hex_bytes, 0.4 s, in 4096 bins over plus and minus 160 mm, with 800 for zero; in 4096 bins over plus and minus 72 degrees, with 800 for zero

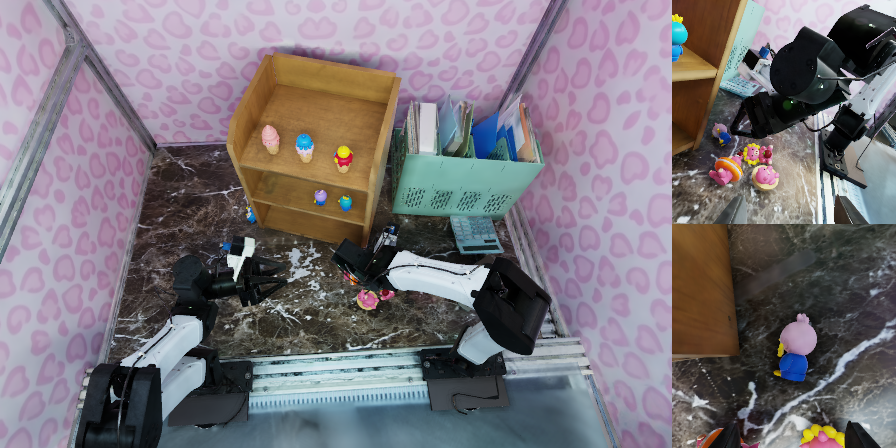R 104 892 364, 16 84 52, 93 5 -37, 55. L -131 773 288, 98 2 18, 17 -46 -87, 47. Camera 972, -1 88 47, 100 1 0

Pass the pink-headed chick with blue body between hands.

7EC7E99F281F7DA80D6498008008008008008007C8
